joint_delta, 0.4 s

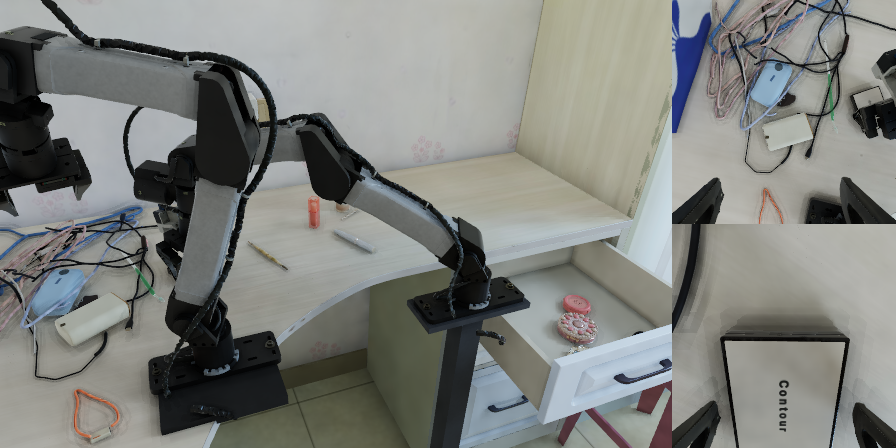R joints 61 151 139 -72 4 29, 265 230 24, 11 7 -99, 53 -85 0, 93. L joints 69 72 83 -84 24 52, 147 426 263, 47 11 -87, 24 -97 1, 81. Camera -614 244 605, 82 -29 -50, -33 -94 0

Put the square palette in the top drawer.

R500517499514501499501 L500500500500500500501
